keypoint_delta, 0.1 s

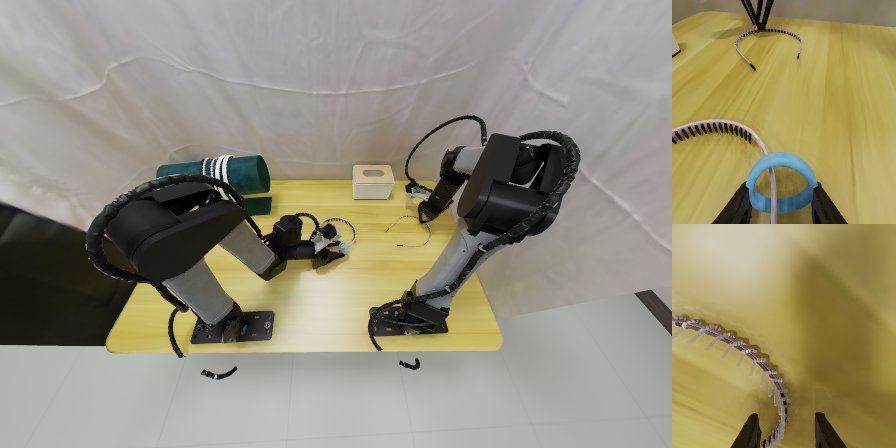R 327 545 389, 0 100 -1, 79 1 62, 36. L 17 540 263, 90 38 21, 23 -1 -97, 40. Camera 569, 1 83 55, 100 -1 0

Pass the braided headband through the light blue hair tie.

R500512502497500495504501501 L500500500491501539509500461
